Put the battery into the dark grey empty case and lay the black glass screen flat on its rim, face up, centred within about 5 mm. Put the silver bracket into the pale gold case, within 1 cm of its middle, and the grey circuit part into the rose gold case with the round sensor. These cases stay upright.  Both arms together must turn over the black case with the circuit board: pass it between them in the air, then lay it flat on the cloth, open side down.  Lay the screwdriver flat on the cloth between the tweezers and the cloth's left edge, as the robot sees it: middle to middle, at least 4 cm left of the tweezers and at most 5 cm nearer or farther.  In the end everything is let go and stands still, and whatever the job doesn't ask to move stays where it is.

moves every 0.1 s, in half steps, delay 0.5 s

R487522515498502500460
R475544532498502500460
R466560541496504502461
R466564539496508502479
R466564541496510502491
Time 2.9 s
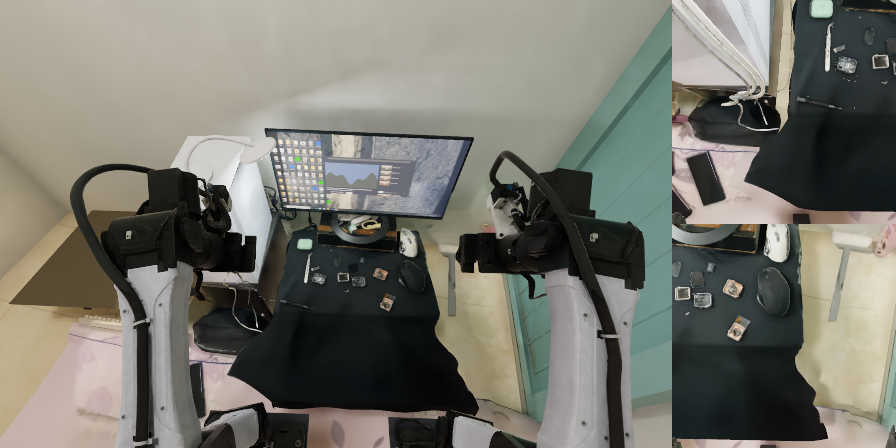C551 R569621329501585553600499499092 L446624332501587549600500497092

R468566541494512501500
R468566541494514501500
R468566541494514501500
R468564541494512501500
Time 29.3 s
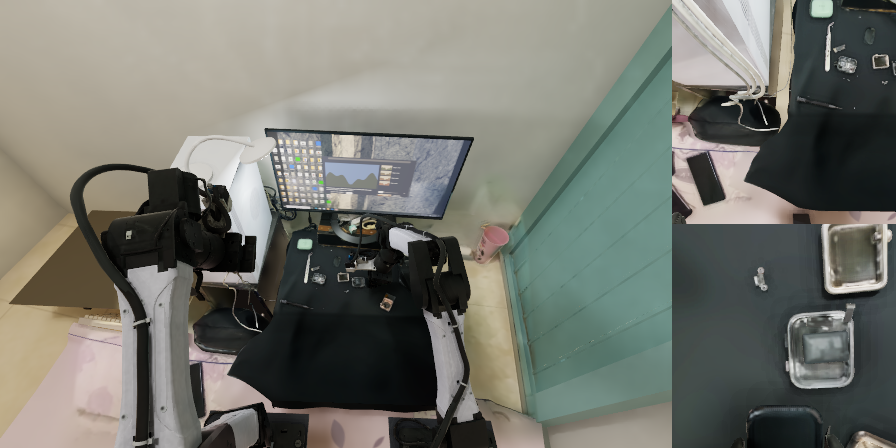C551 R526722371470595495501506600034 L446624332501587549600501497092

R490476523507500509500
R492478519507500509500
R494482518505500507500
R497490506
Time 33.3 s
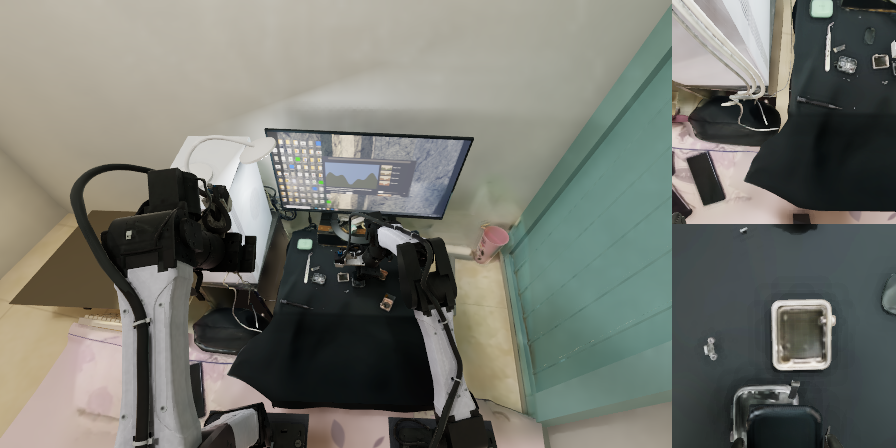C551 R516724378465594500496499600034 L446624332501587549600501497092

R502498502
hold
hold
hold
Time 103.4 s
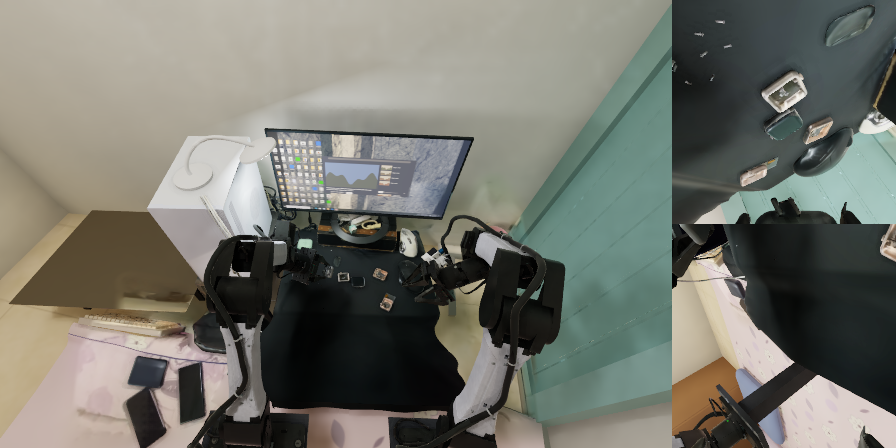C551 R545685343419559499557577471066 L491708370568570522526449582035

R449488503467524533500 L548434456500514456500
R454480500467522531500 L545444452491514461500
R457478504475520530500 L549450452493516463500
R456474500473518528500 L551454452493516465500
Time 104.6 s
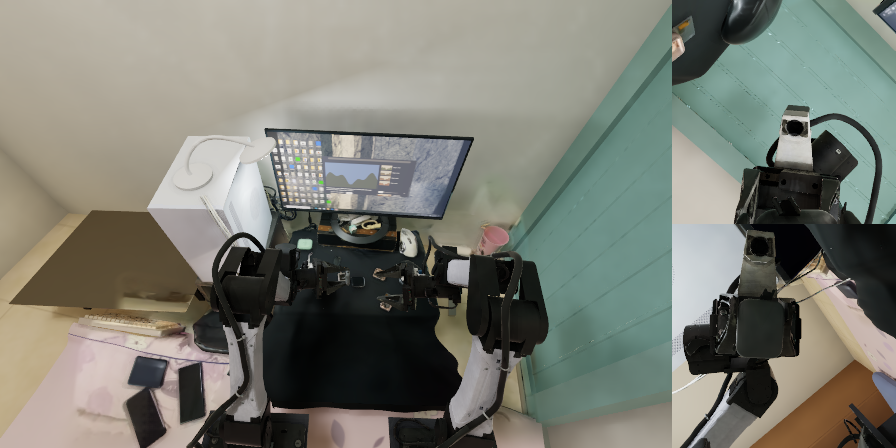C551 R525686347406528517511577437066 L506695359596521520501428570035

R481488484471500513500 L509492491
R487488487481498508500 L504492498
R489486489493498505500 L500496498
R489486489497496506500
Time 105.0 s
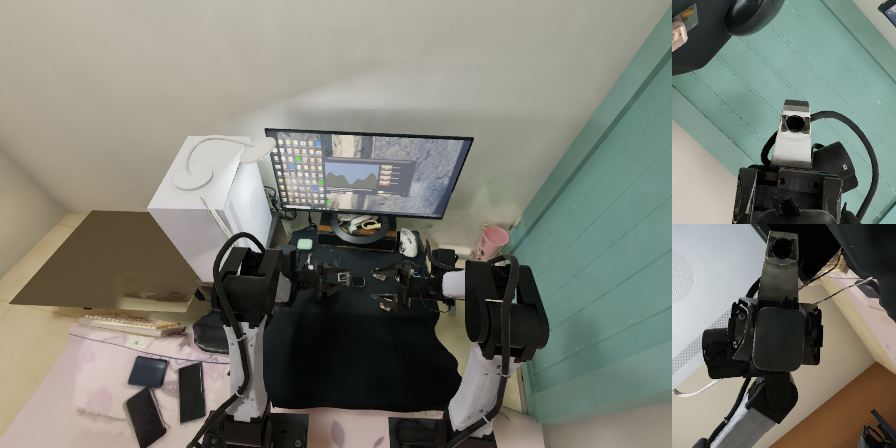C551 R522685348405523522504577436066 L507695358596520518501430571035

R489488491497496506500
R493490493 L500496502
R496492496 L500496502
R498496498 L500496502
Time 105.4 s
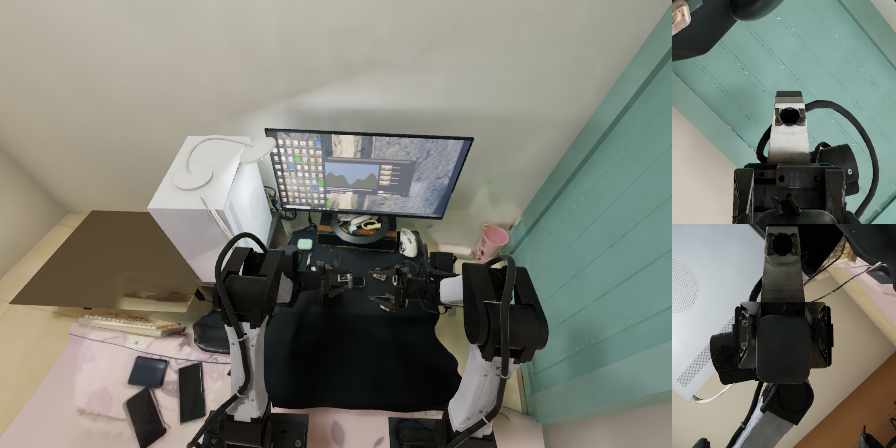C551 R521685348405521522499569428066 L508694356597519515502431573035

L500496502
L500496502
L500496502
L500496502
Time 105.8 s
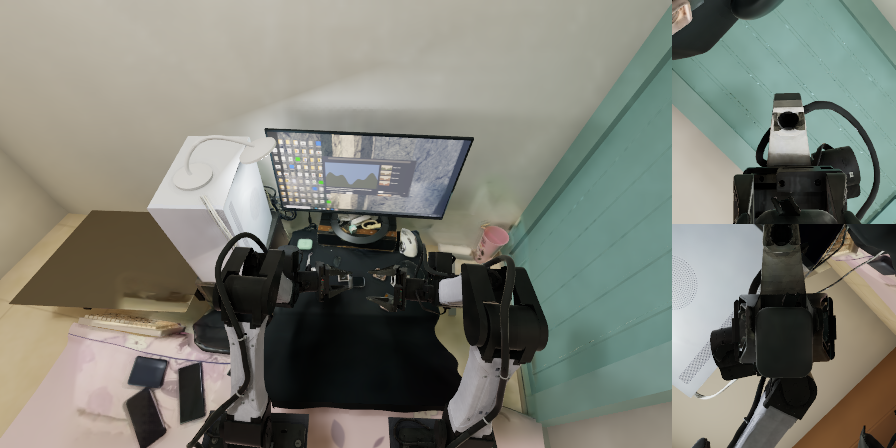C551 R520684347404520521498568426066 L508694356597519515502432573035

L500496502
L500496502
L500496502
hold
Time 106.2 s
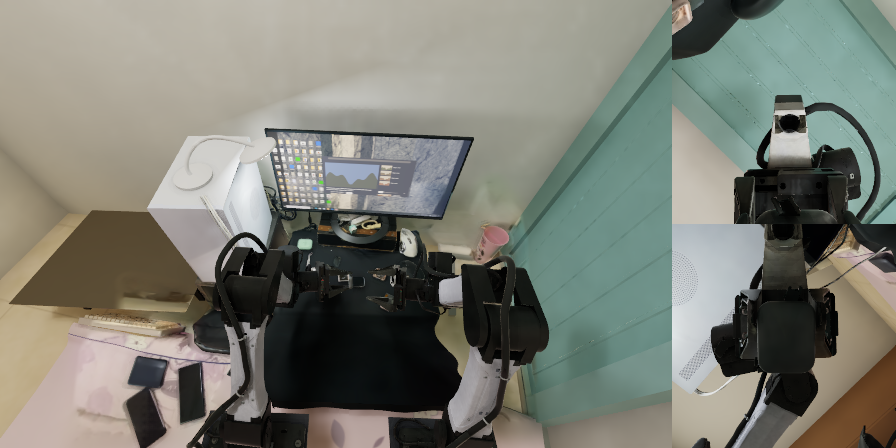C551 R520683347404519520498568427066 L508694356597519515502432573035

L500496502
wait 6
R487512511
R476522522
R478530516490500499500
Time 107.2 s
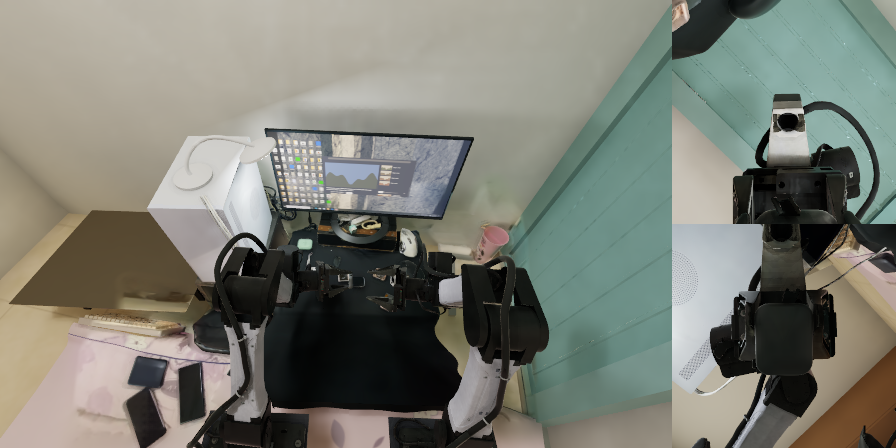C551 R520683347404519520498568427066 L508694356597519515502431573035

R477540512480504498500
R478534518486506497500
R476532518486506497500
R483536512480506496500
R487532511482506496500
R487526511488506497500
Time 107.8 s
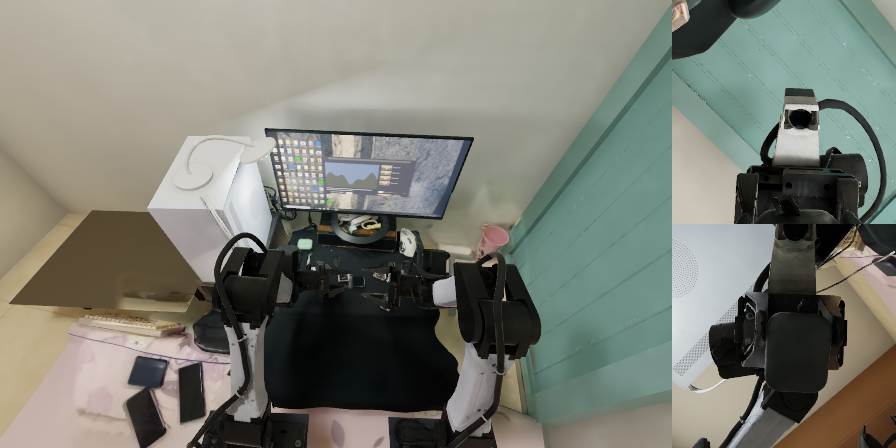C551 R516684349403517519499573431066 L508694356597519515502431573035

R487522511492506497500
R487524507488506497500
R488526505486506497500
R489526505488506495500
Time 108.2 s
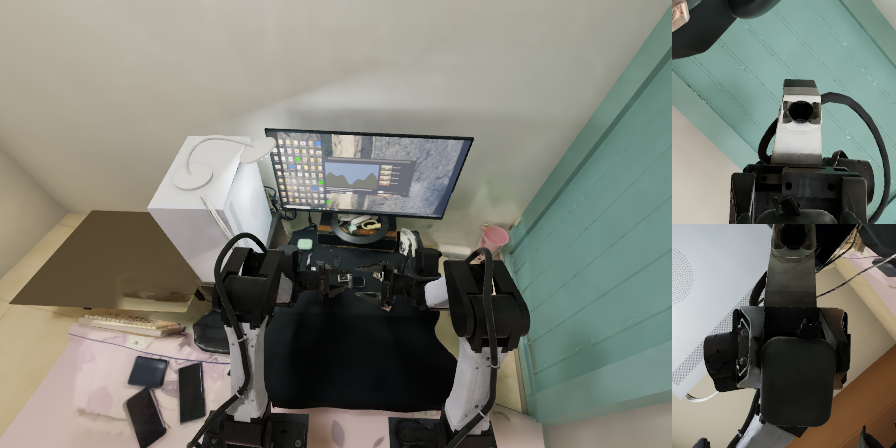C551 R511686350403518518500571429066 L508694356597519515502431572035

R495526506490506495500
R501524506490506495500
R503524506492506497500
R503522506492506497500
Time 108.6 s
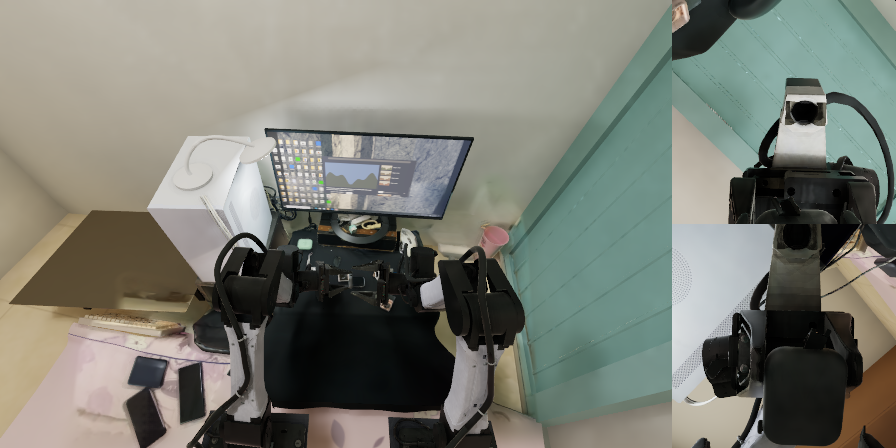C551 R509685351403517518499571430066 L508694356597519515502431572035

R504524504492506497500
R504520504492504497500
R502512502
R502504502
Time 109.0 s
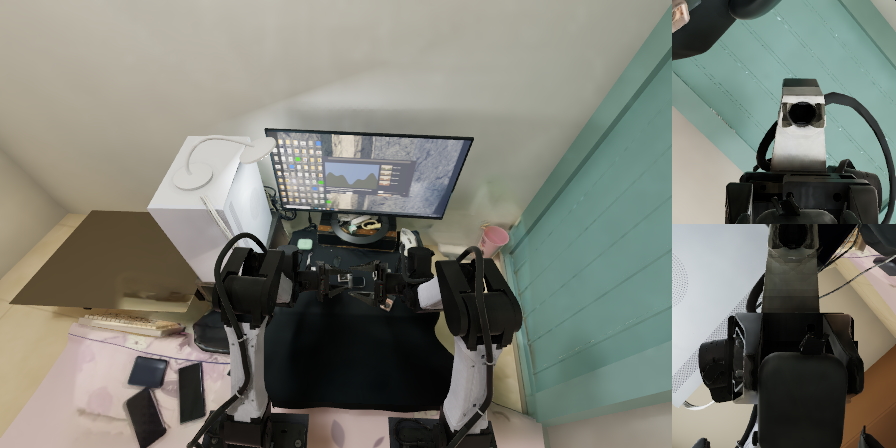C551 R508685351403518518500571429066 L508694356597519515502431572035

hold
hold
hold
R500500502502500500464
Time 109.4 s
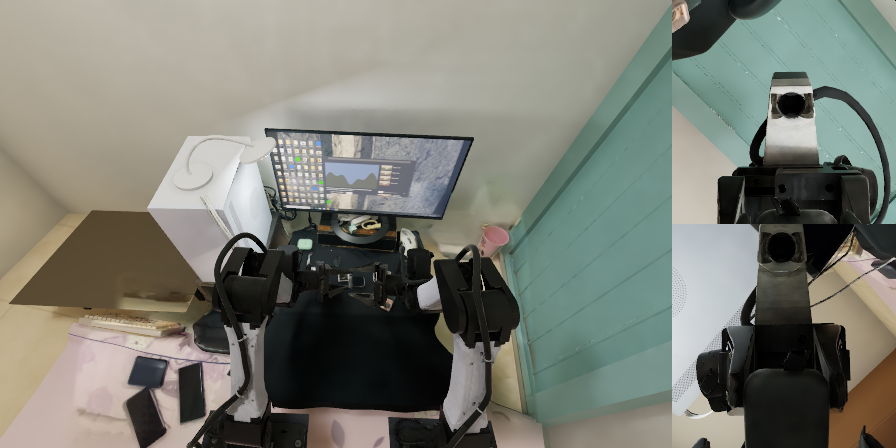C551 R508688351404520520499568427066 L508694356597519515502431572035

R500498502502500500464
R500498502502500500484
R500500500500500500493
R500500500500500500493
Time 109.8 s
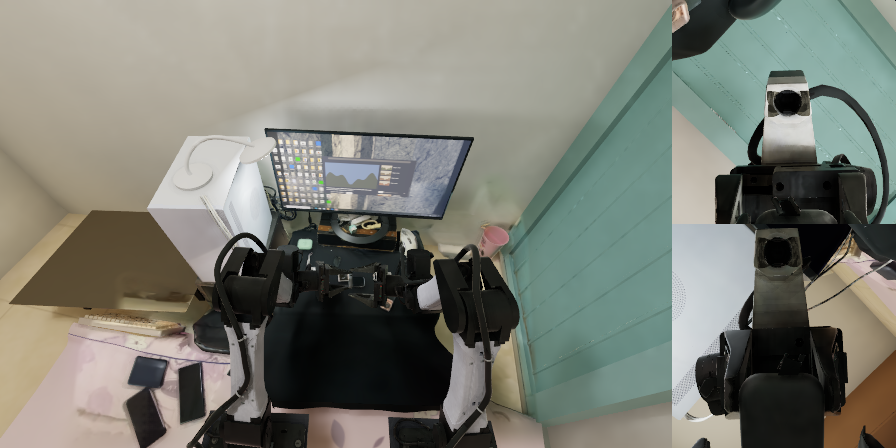C551 R508688351404520520499568426066 L508694356597519515502431572035

R500500500500500500493
hold
hold
hold
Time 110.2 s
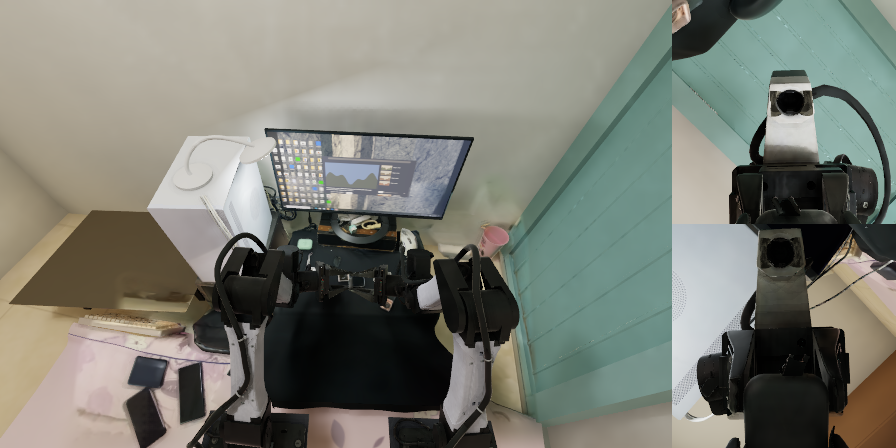C551 R508688352404520520499568427038 L508694356597519515502431573035

hold
L500500502502500500525
L500500502502500500525
L500500502500500500514
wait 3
L488498501
L476496498
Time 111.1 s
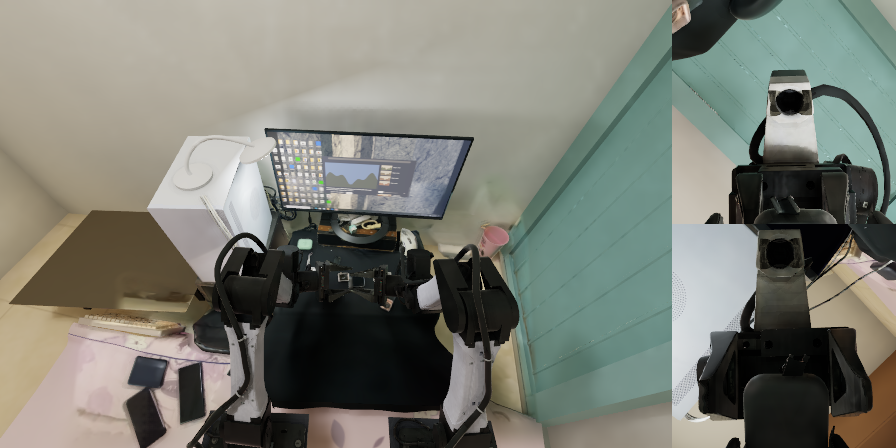C551 R508689352404520520499568427038 L508694356597519515502431573059

L460490496
L444482497508502499500
R510502501499500484490 L448482493519504512500
R520504500501500468490 L461482490532508525500
R525488514522498454490 L471484491545512536500
R527466539547492450504 L466492499550512545500
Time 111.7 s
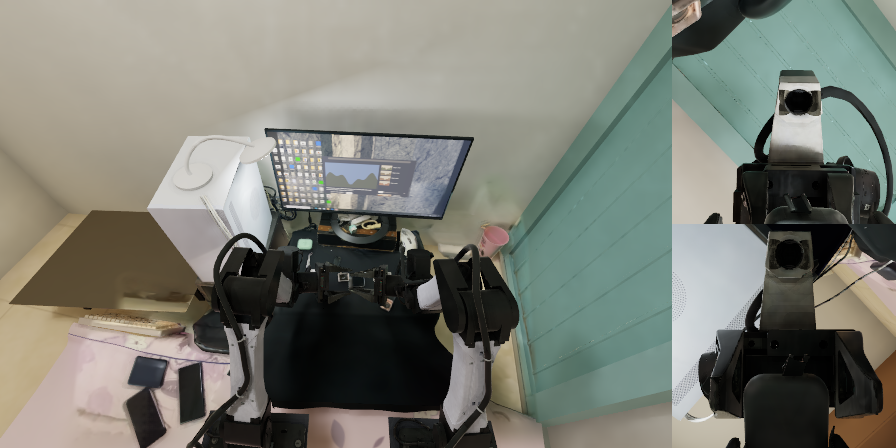C551 R508689352404520520499568427038 L507695355597520514503435576060

R526476543547492446500 L460504500546510548500
R525492534539492445490 L454510500542508550500
R523504530531494443490 L452512498535508551500
R517504530527494442504 L448514493529508553500
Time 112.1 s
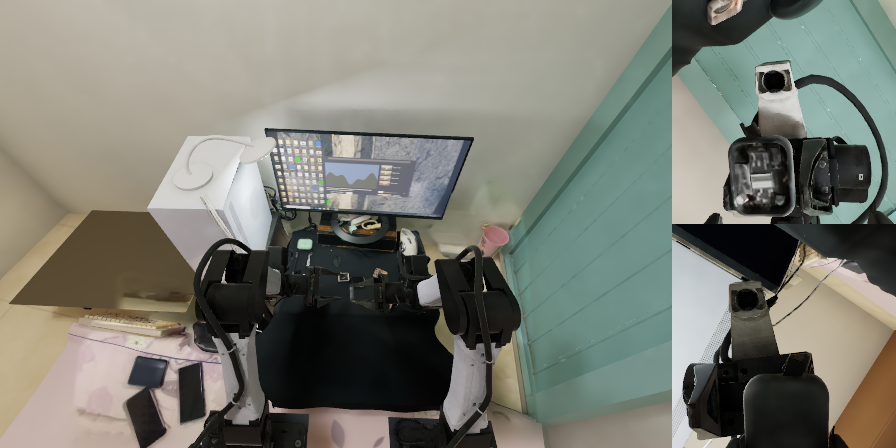C551 R509695346406533514505550414038 L501693351595528511508441580060

R515506532523494442500 L445518491525506553500
R515508533521494444490 L443520489523506554500
R513512533519496444490 L440522480519506554500
R513516531517496443504 L438528472515506554500
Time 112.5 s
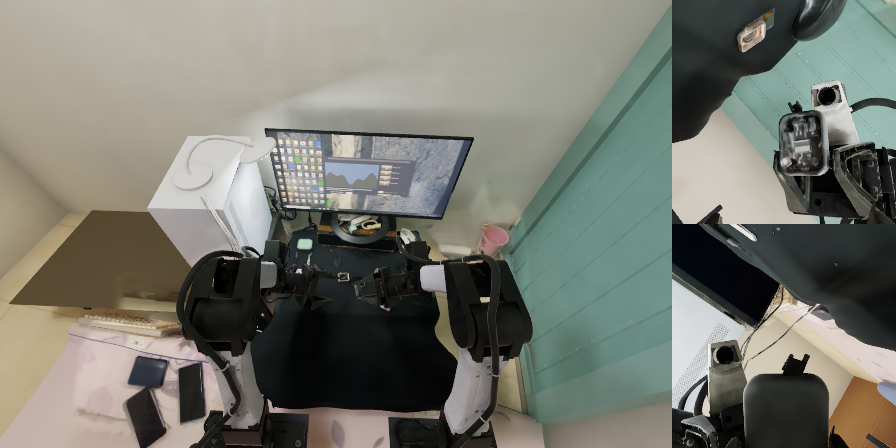C551 R514696348419557514524554419038 L496692347586549512529432568060

R511522529513498443500 L435530468513506553500
R511528529511498441490 L433532468511504555500
R512538527509500441490 L431530468511504555500
R512546523507502440504 L431530468511506555500
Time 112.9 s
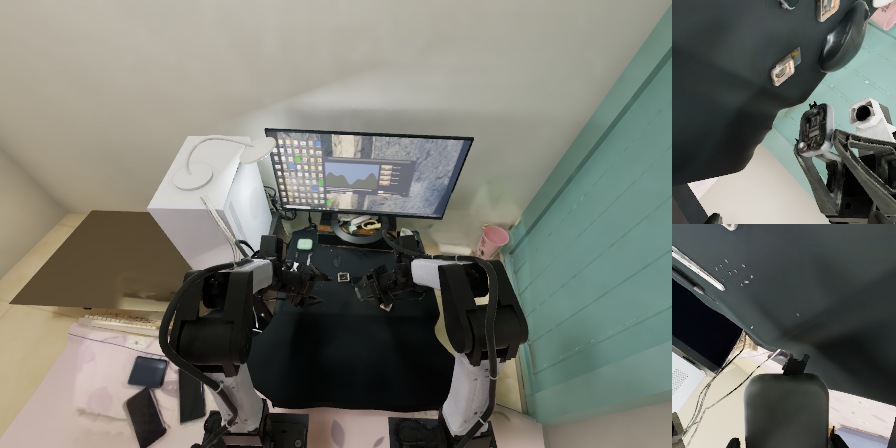C551 R515700349435575513540548422038 L490691347574565517546433559060

R512546521505504440500 L427530465509506555500
R510544523507504442490 L425530463507506555500
R512526525508506459490 L443526469502504542500
R512520523509506463504 L448526471503504538500
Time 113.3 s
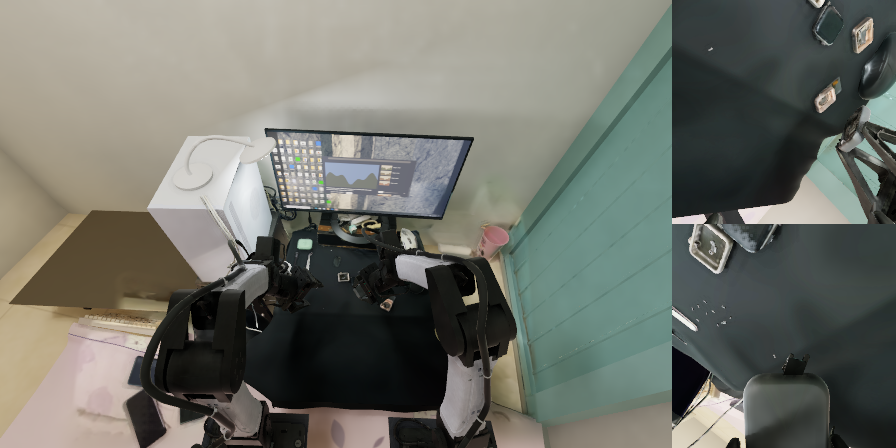C551 R514704351457589513555537426038 L482691344556580523563441552060

R512514523509506465500 L452526472501504536500
R504516520507504465490 L452524472501504534500
R502512518507504470490 L462520478501506528500
R504510520508504475504 L473518484498504520500
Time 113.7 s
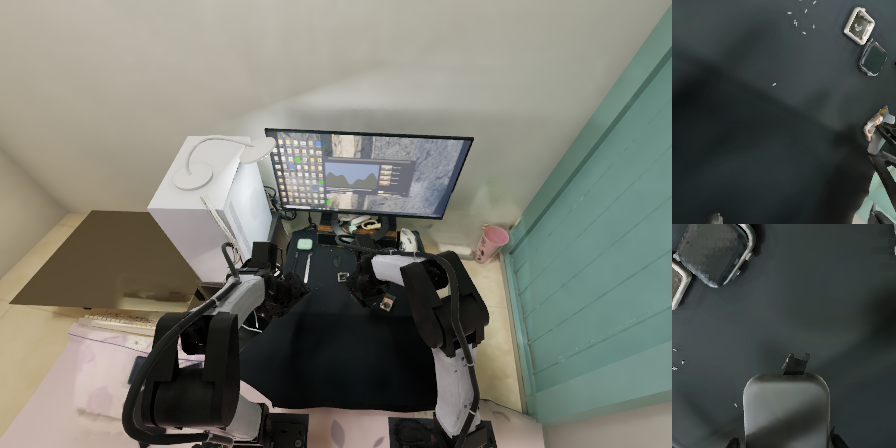C551 R513713351485598512566519428038 L472692340534589530577456546060

R506508521508506477500 L483518486497504514500
R502508518506504476490 L489518487495504510500
R501510514506504476490 L491518487495504508500
R501510514508504477504 L493518487495502508500
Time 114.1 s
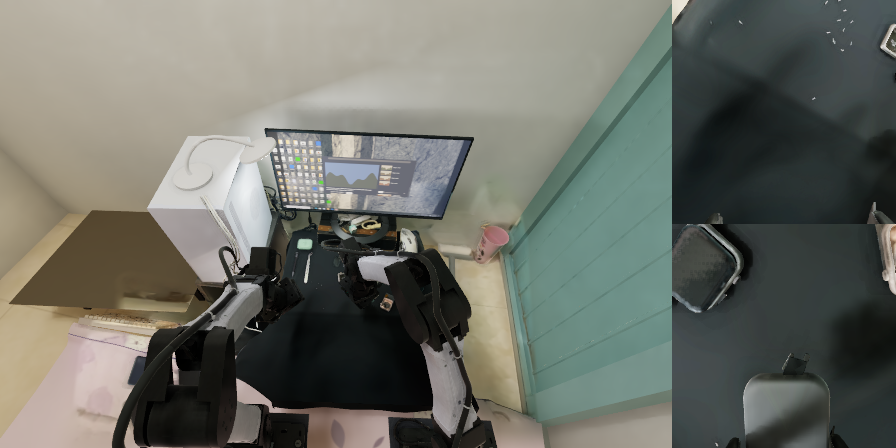C551 R513717352501599512568509428038 L466693337522592532582465544060

R501506514508504481500 L493518487495502506500
R503500516507504485490 L495514489495502506500
R505496516507502491490 L497510494
R505492516507502495504 L498508496
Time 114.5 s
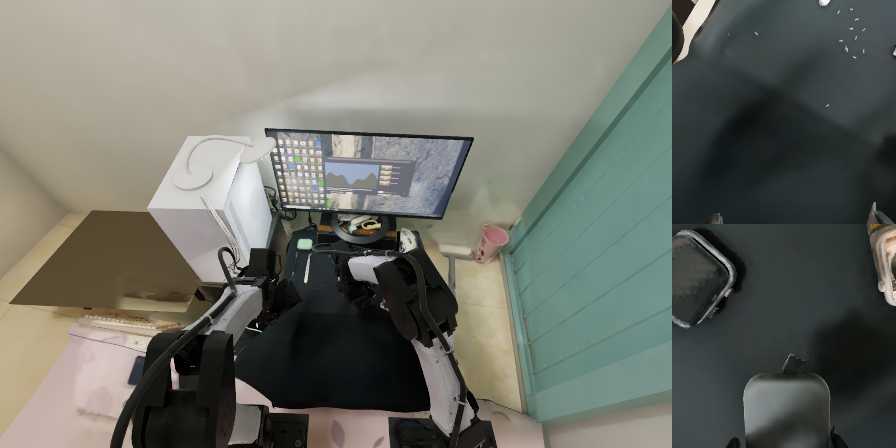C551 R513719353510599512569502427038 L465693337519593532584468544060

R503492514507502495500 L500508496
R501492514507502495490 L501508494
R501492514506502497490 L500506496
R501496510504502496504 L500504498
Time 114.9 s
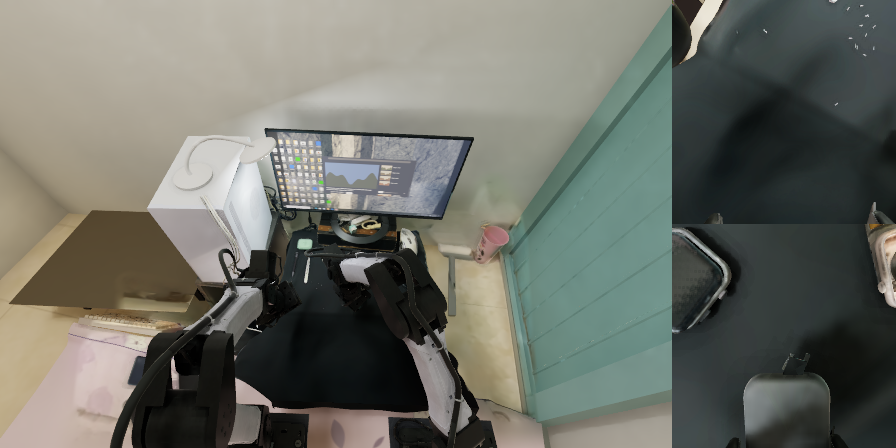C551 R513721353518598513568497427038 L464694336517593531585470543060

R502498504
R500500502502500498490
hold
R498500498500500500504
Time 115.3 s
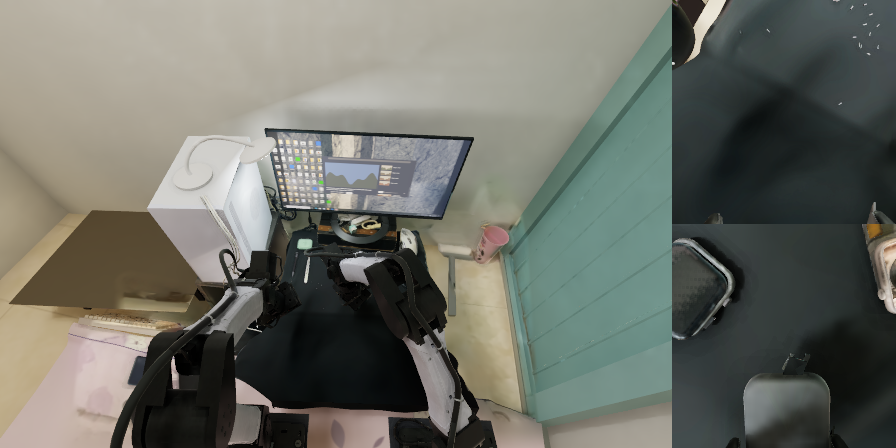C551 R513721354519597514568498427038 L464695336516594531585471543060

hold
R500500500500500500490
hold
R500512500500500500504
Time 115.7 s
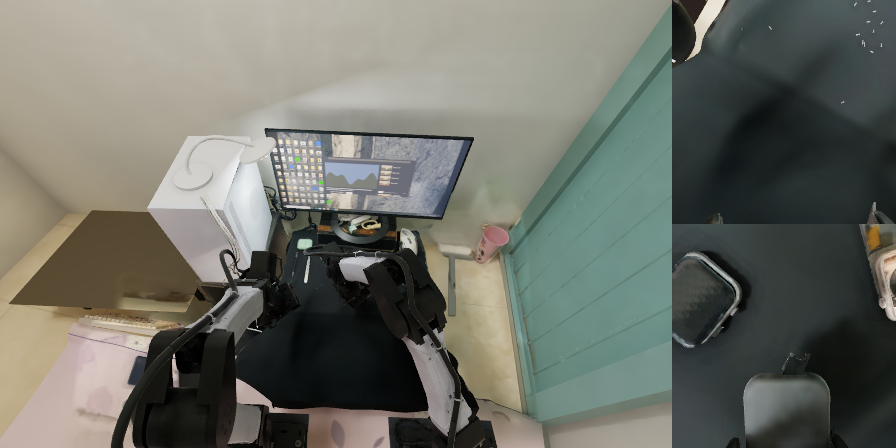C551 R513720355520597516568498426038 L464695336516594530585471543060

R500522500
R502532496498500500490
R500534498
R500524498500500500504
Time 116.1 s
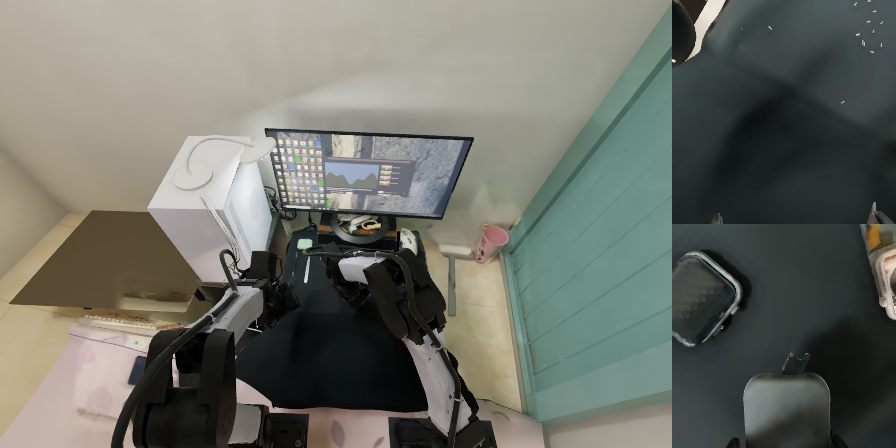C551 R513720355520597516568498426038 L464695336516594530585471543060

R502522496
R502520496500500502490
R503518494
R505522490496500500504
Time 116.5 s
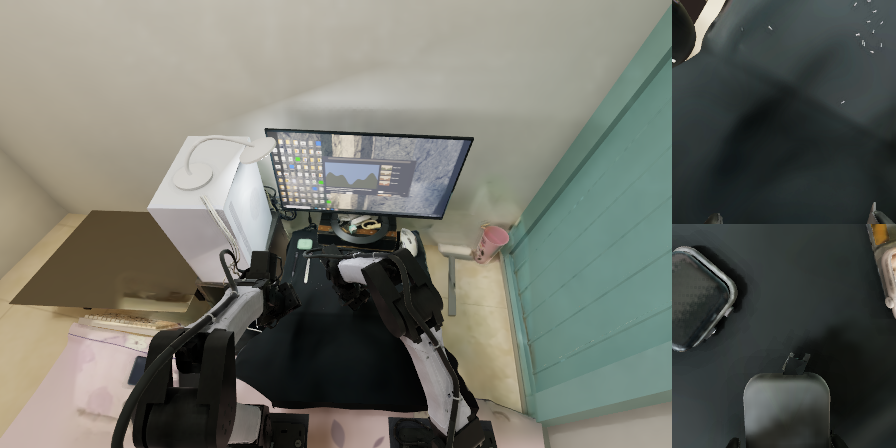C551 R513723355521597515568497426038 L464695336516594530585471543060

R505526488
R505526490498500500490
R503524494
R505516492498500500504
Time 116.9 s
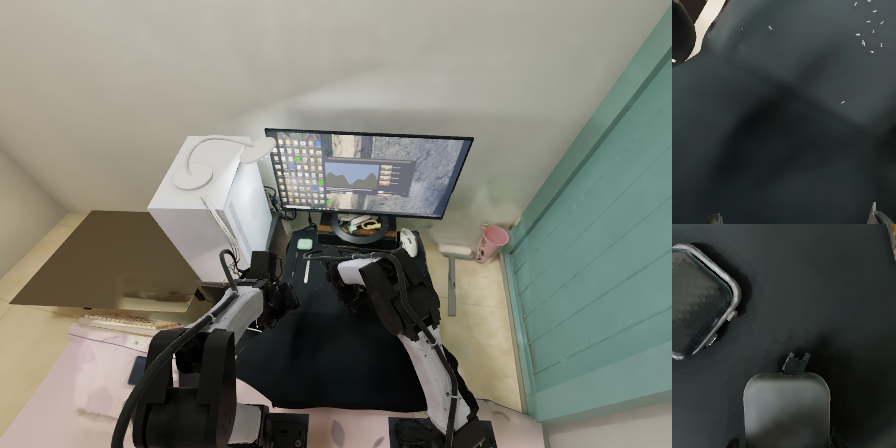C551 R513726355520597516568499426038 L464695336516594530585471543060

R507514489
R505512488496500500490
R505508490
R505508490498500500504
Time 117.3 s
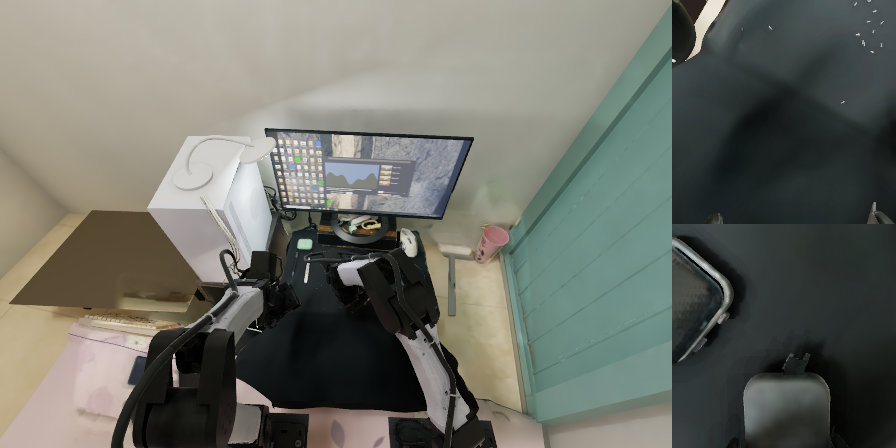C551 R513729355520597516568498426038 L464695336516594530585471543060

R505508490
R505508490498500500490
R503506494
R502504496498500500504
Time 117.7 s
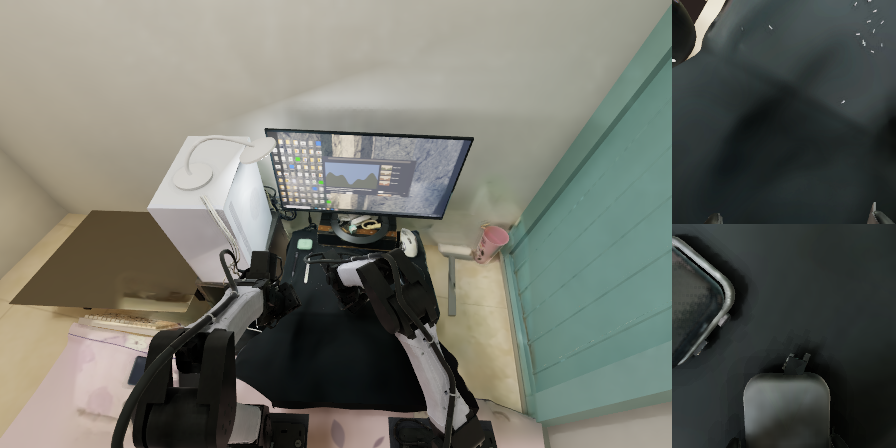C551 R513729355520597516568498426038 L464695336516594530585471543060

hold
R500502498500500500490
R500502498500500500514
R500502498498500500514
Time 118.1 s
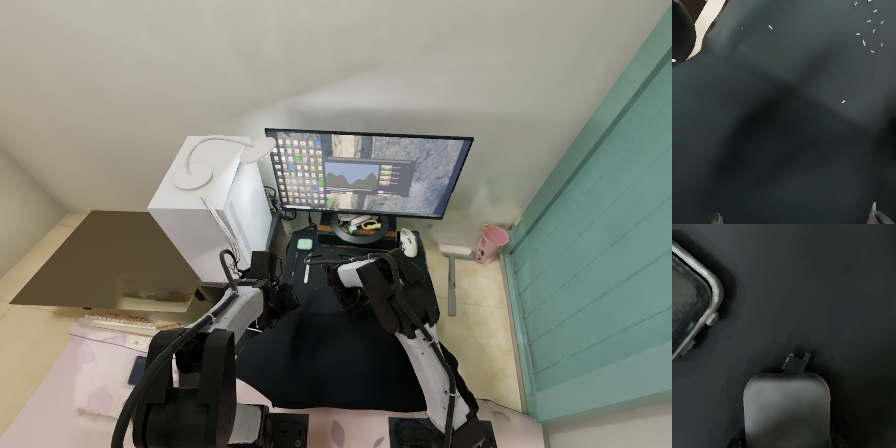C551 R513730354521597515568497426038 L464695336516594530585471543060

R500502498498500500509
hold
hold
hold
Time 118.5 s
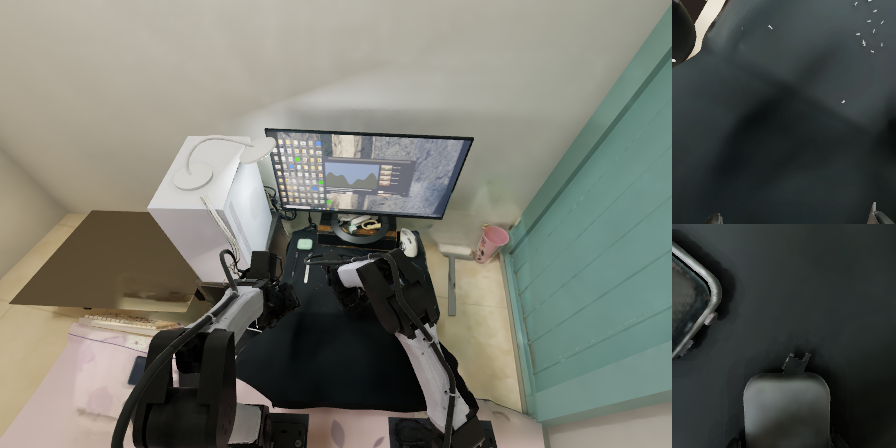C551 R513730354521597515568497426041 L464695336516594530585471543060

R491472513506500505500
R484444527513500509500
R479424536517500512500
R474406542523500514500
R472362548527500516500
R474332544527500516500
R479362534523500514500
R508374521525494516500
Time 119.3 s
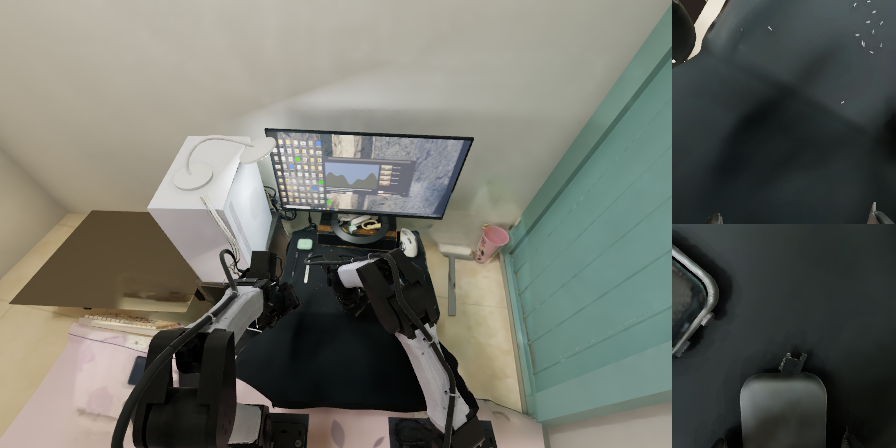C551 R513730355520597516568498426050 L464695336516594530585471543060

R542384500522486518500
R562418484513484513500
R568452486505486507500
R562492480498486502500
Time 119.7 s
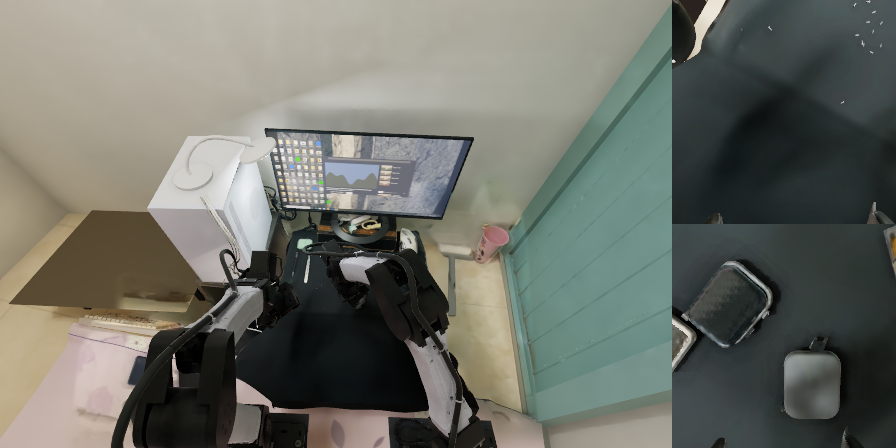C551 R511716358516596523567506426050 L464695336516594530585471543060

R559510469494486499500
R564482478502486504500
R569452488509486509500
R571434496515486511500
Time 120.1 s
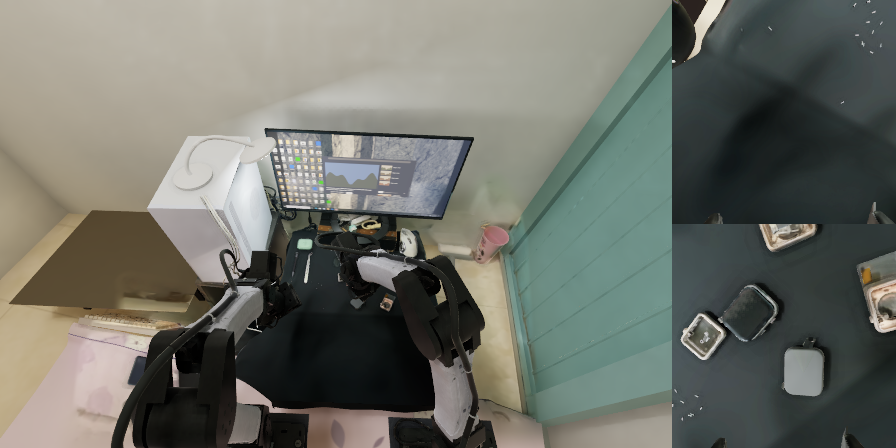C551 R519703357509595530569516429050 L464695336516594530585471543060

R571436496515486509500
R571446490513484509500
R569452488513484509500
R571454488513482509500
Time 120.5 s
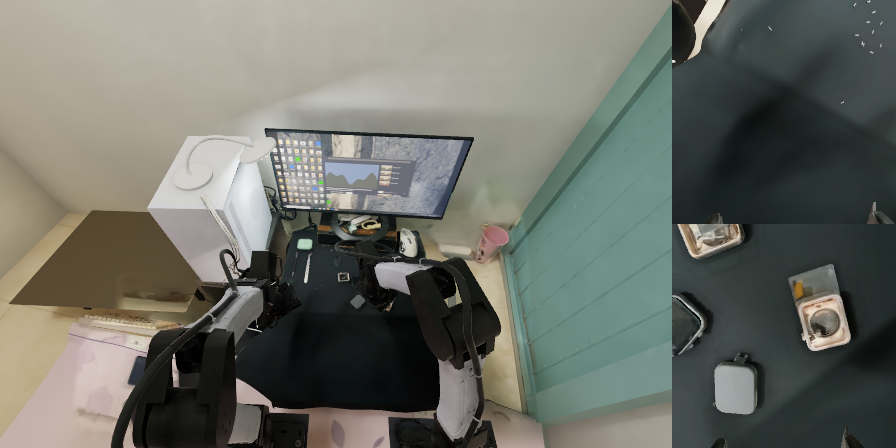C551 R529709350509597523571510431050 L464695336516594530585471543060

R569456488513482509500
R563458490515482507500
R541464496514482505500
R532466499514482505500
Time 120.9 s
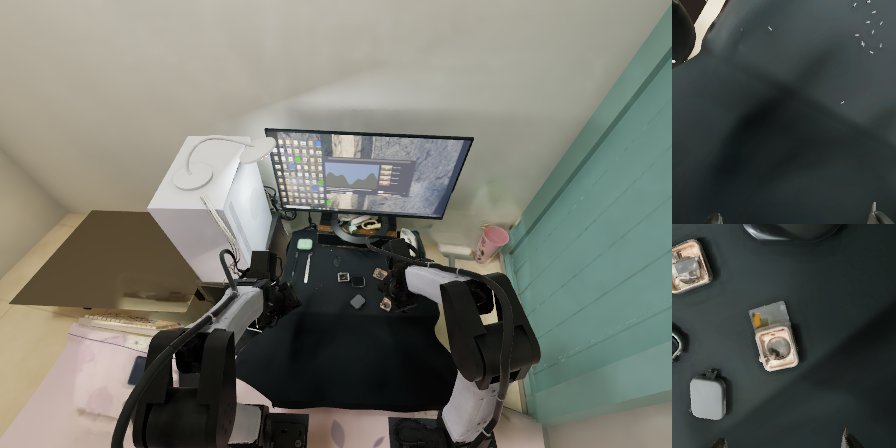C551 R543703347504596526572515432050 L464695336516594530585471543060

R530470499514484505500
R532470497514486505500
R526470500514488505500
R520470502514488503500
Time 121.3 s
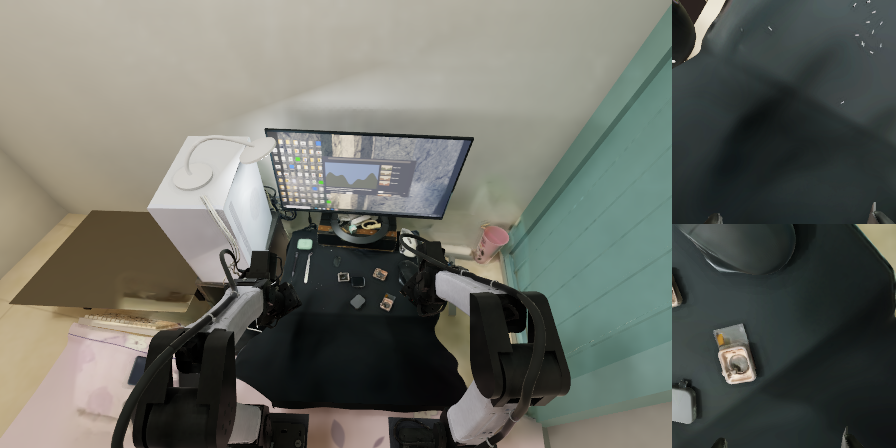C551 R556700344500596529573519435050 L464695336516594530585471543060

R518470504514490503500
R516470503514490503500
R516470503514492503500
R516472503512492501500
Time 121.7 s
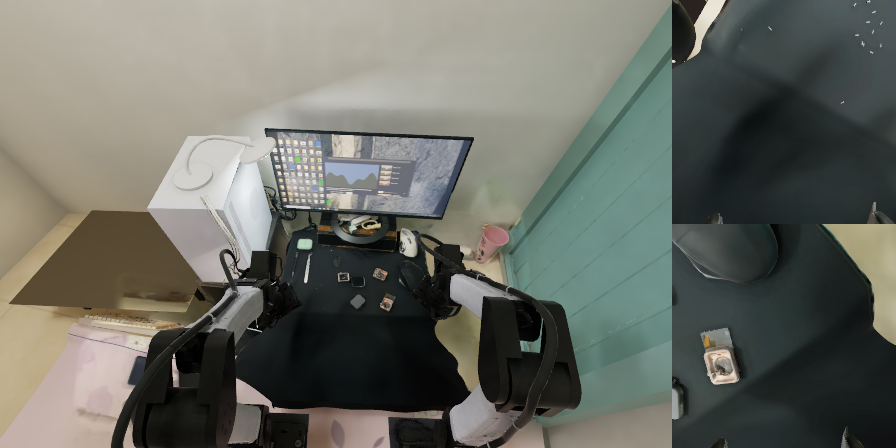C551 R561700342497596529575522437050 L464695336516594530585471543060

R514472503512492501500
R510472505512494501500
R504472504512494501500
R501474506510494501500
